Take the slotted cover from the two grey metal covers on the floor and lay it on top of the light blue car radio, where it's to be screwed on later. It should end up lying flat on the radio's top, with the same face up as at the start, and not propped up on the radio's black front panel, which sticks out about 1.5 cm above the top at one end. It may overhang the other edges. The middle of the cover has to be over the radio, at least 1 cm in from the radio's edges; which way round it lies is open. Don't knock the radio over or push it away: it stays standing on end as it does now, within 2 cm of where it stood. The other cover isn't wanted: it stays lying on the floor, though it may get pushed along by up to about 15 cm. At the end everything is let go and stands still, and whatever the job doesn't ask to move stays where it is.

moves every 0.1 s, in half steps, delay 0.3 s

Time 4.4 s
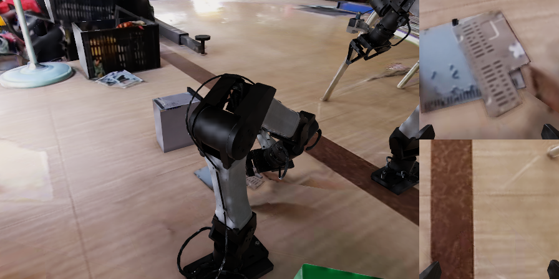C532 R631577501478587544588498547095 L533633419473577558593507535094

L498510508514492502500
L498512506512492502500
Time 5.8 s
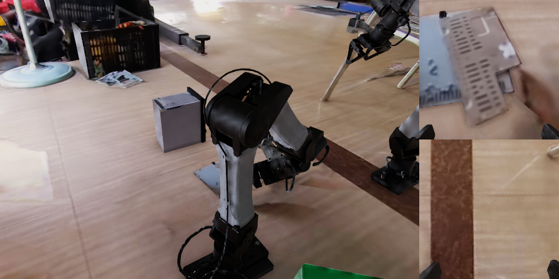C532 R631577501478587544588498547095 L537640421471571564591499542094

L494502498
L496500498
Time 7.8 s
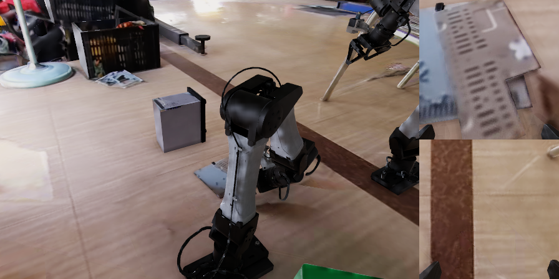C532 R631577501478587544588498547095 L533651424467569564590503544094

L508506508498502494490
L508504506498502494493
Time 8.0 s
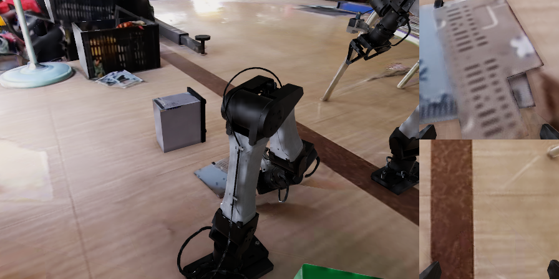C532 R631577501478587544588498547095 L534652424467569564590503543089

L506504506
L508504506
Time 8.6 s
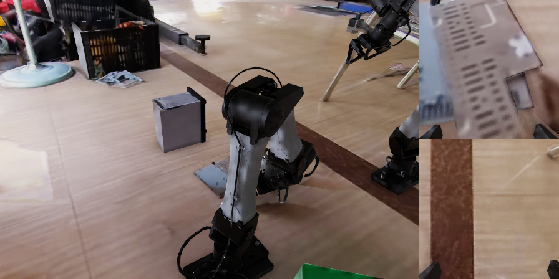C532 R631577501478587544588498547095 L534652425468570564590502543081

hold
hold
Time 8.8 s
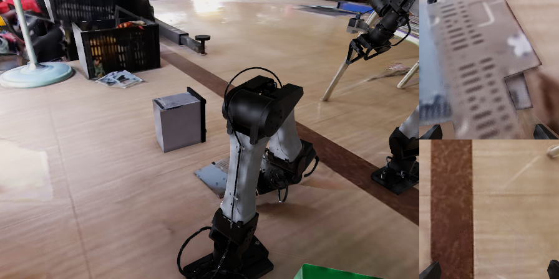C532 R631577501478587544588498547095 L534653425469570564590501543079

hold
hold
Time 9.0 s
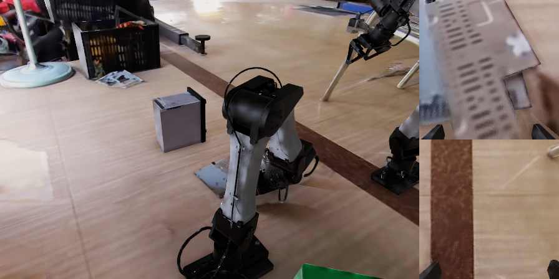C532 R631577501478587544588498547095 L534653425469570564590501543077

L500498500502500500460
L500498500502500500460
L500498500500500500460
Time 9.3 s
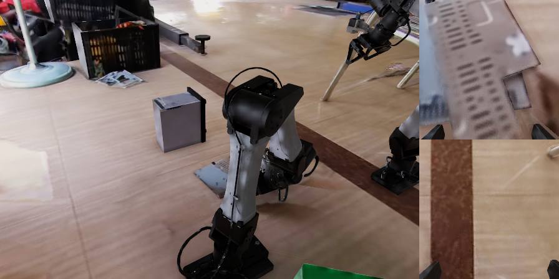C532 R631577501478587544588498547095 L535653425469570564590501543077

L498498500500500500460
L498498500500500500460
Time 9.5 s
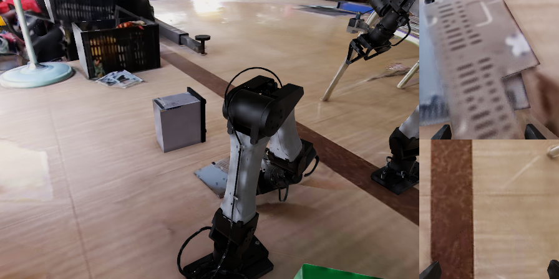C532 R631577501478587544588498547095 L535653425469570564590501543065

hold
hold
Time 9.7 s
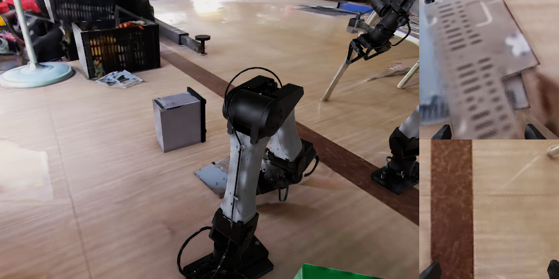C532 R631577501478587544588498547095 L535653425469570564590501543065

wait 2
L500492500
L500486500
L500468500
L500450500
L500420508504500500490
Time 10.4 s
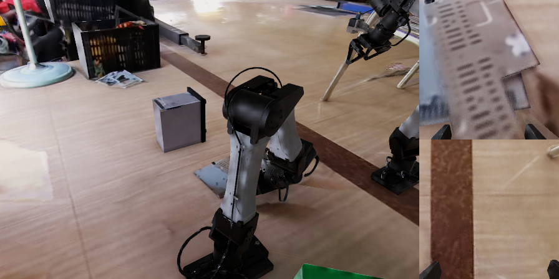C532 R631577501478587544588498547095 L534652425469571564590502543065

L498402512508500500490
L482382518510500504490
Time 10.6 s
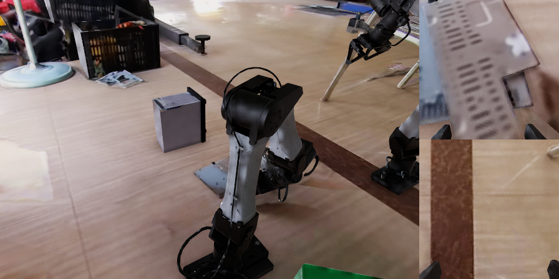C532 R631577501478587544588498547095 L534650424468571563591503542065

L466370522510498508490
L446366531512498512490
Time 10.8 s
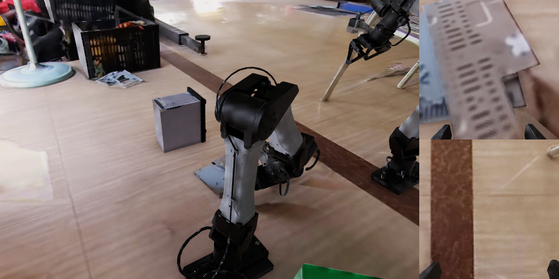C532 R631577501478587544588498547095 L535643425470571564591500542065

L438366537512498514490
L425374543510500516490
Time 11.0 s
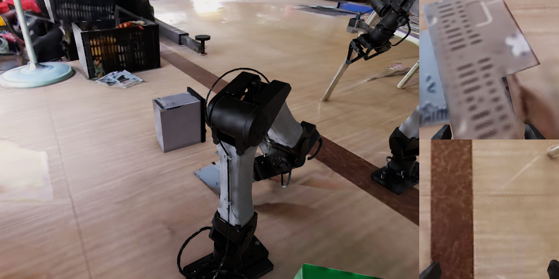C532 R631577501478587544588498547095 L534634427471569566591498542065

L421378549510500516490
L419384557506502512490
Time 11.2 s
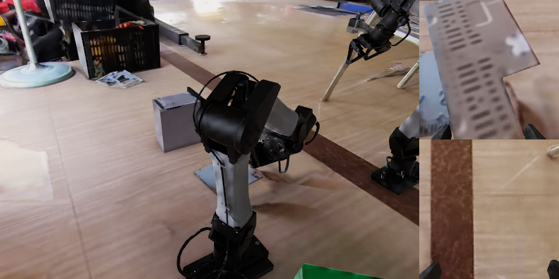C532 R631577501478587544588498547095 L531626429470567567590497543065

L421390563504506508490
L431408561504508504490
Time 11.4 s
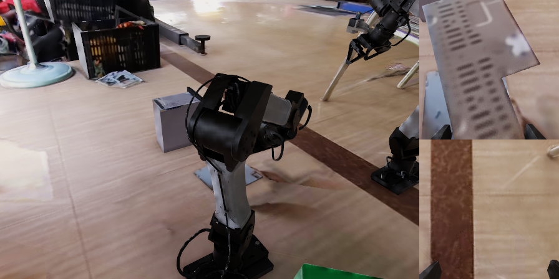C532 R631577501478587544588498547095 L523615434465564568589500546065

L441426557502512502490
L451440553502512502490
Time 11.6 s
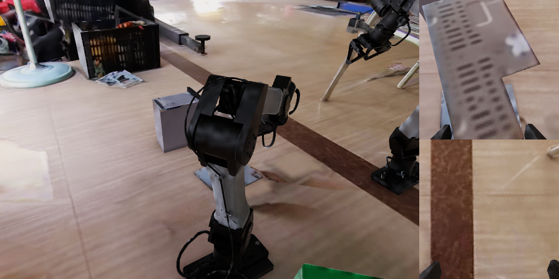C532 R631577501478587544588498547095 L515607438462563568588501548065

L473458544502512500490
L471462548504512500490
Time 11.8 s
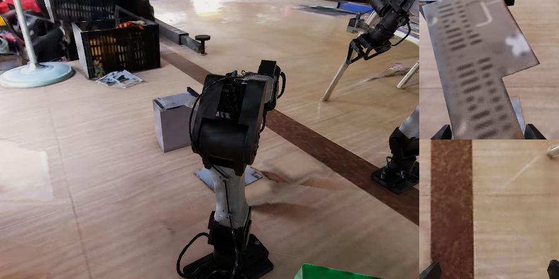C532 R631577501478587544588498547095 L508601442462563568588502548065

L463464554504510498490
L445456565506506498490
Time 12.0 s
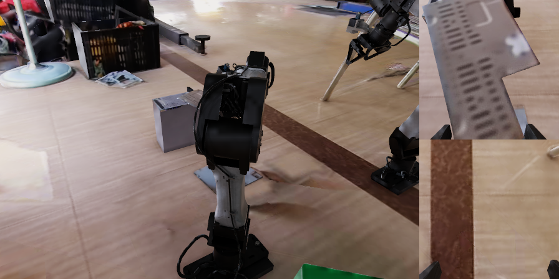C532 R631577501478587544588498547095 L504598445462563567588503547065

L463458556508506498490
L465464556506508496490
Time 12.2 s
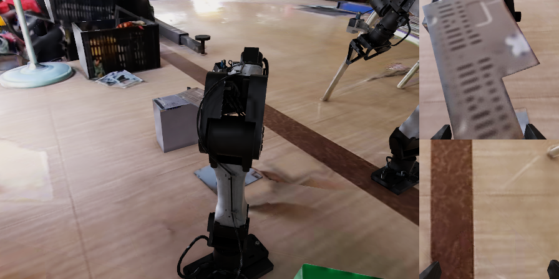C532 R631577501478587544588498547095 L502598447463564567589504546065

L459472560504510496490
L447474567504508494490
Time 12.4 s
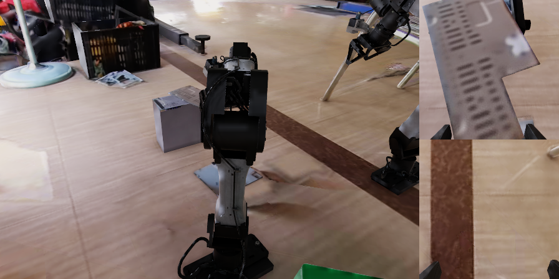C532 R631577501478587544588498547095 L496596450462565565588504547065

L455478555506506496490
L469480550506508496490
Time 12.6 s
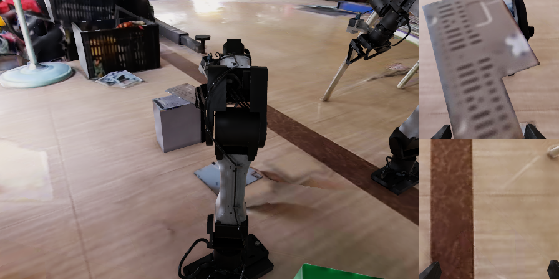C532 R631577501478587544588498547095 L493595454464567565589504546065

L477482546506508494490
L475478550506508494490
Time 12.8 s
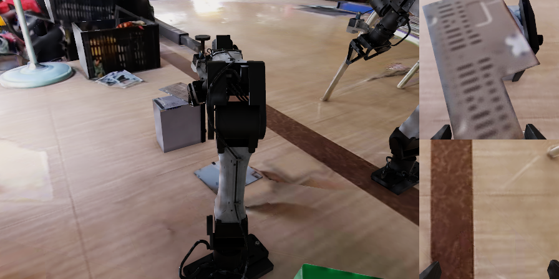C532 R631577501478587544588498547095 L486595458463568563588504547065

L473480544506504496490
L484482536508506498490
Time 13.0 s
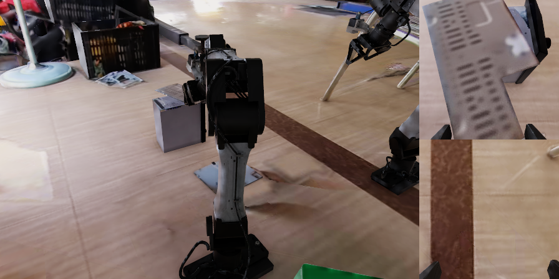C532 R631577501478587544588498547095 L485596459465570562589504546065

L490482532508506498490
L490480532508504498490
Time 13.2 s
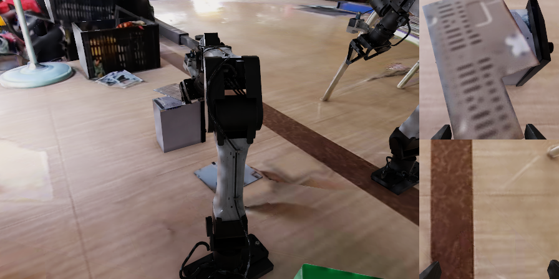C532 R631577501478587544588498547095 L483596461466571562589503546065

L486478536508504496490
L484478536508502496490
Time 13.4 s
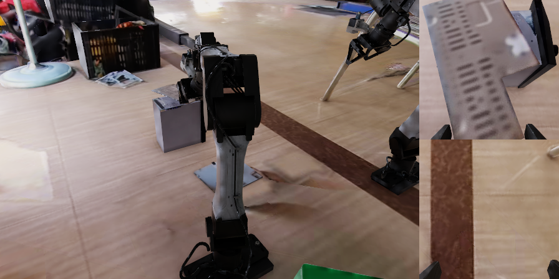C532 R631577501478587544588498547095 L481597462467572561589503545065

L488480530510502498490
L490480528510504498490
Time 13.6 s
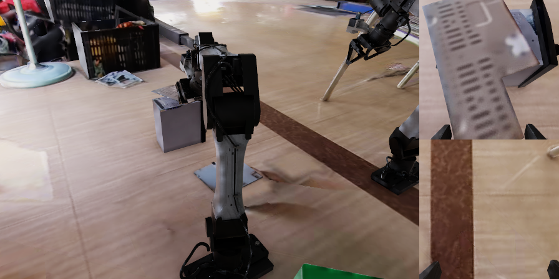C532 R631577501478587544588498547095 L480597463467573560589503545065

L492480526510504498490
L492480528510504498490
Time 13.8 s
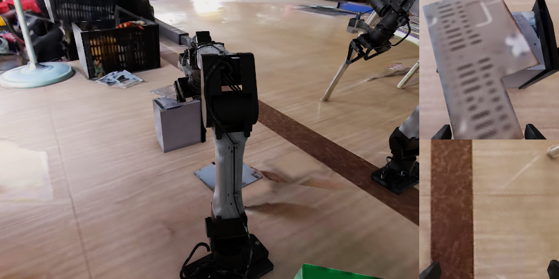C532 R631577501478587544588498547095 L479597464468574559589503545065

L494478526510502500490
L498478524512502500490
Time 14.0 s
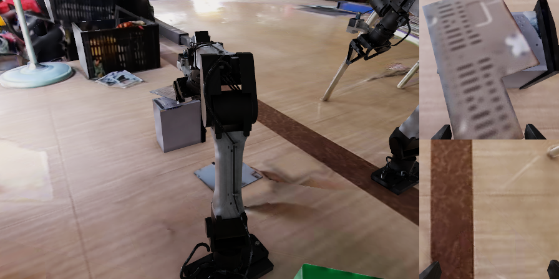C532 R631577501478587544588498547095 L478598464469574559589502545065

L498476524512502500490
L498476524512502500490
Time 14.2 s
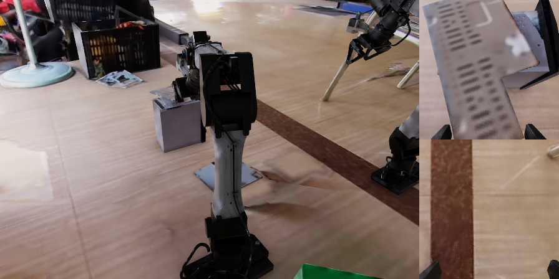C532 R631577501478587544588498547095 L478598465469575558589502545065

L498476524512502500490
L498478522512502500490
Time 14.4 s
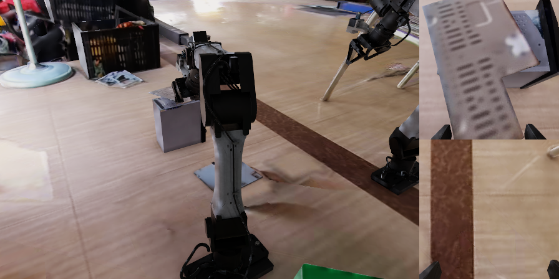C532 R631577501478587544588498547095 L478598465469575558589502545065

L498482518510502500490
L498488514508500500490
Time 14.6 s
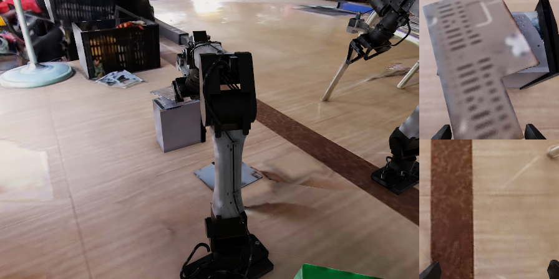C532 R631577501478587544588498547095 L478597465469575559589502545065

L498492510
L500496506
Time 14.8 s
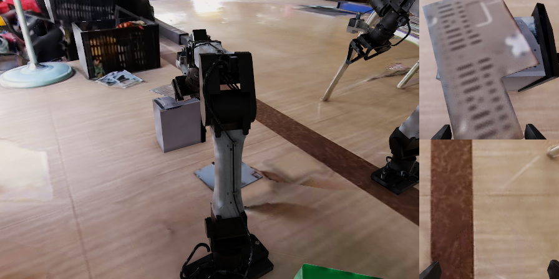C532 R631577501478587544588498547095 L478596467470573561590501544065

hold
hold
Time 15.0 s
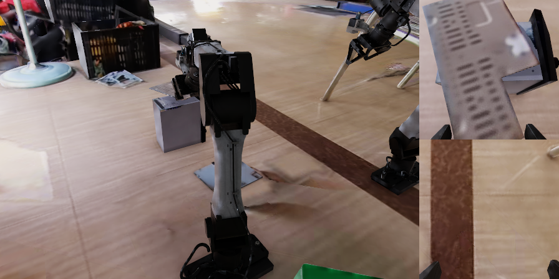C532 R631577501478587544588498547095 L478595467470573562590500544065

hold
hold
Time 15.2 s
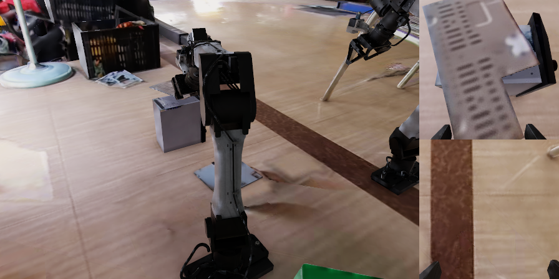C532 R631577501478587544588498547095 L478595468469572562590500544065

L494502506
L488504514
L478518526
L472532532
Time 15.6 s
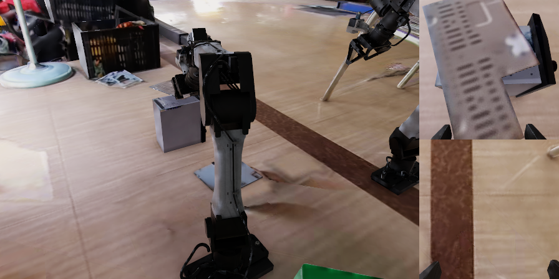C532 R631577501478587544588498547095 L478595468469572563590500544065

L474538532
L484526522
